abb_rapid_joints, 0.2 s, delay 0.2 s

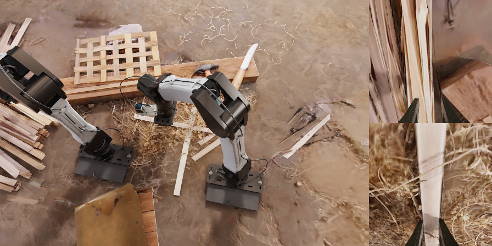R joints 59 111 70 -50 0 -30, 168 49 19, -1 -1 -100, 100 0 -1, 21. L joints 70 101 75 -54 -1 0, 118 580 98, 4 17 -98, 94 -34 -2, 29. Camera -203 -81 872, 41 7 -91, 20 -98 2
T_ROB_R: MoveAbsJ [59.4,110.9,70.1,-50.2,0.0,-30.2], vmax, fine, tool0;
T_ROB_R: g_MoveTo 20.6;
T_ROB_L: MoveAbsJ [70.1,100.8,75.4,-54.4,-1.0,0.3], vmax, fine, tool0;
T_ROB_L: g_MoveTo 29.5;

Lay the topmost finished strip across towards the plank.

T_ROB_R: MoveAbsJ [59.4,110.9,69.9,-50.2,0.0,-30.3], vmax, fine, tool0;
T_ROB_R: g_MoveTo 0.0;
T_ROB_L: MoveAbsJ [71.4,102.2,78.7,-53.6,-0.2,0.6], vmax, fine, tool0;
T_ROB_L: g_MoveTo 28.8;
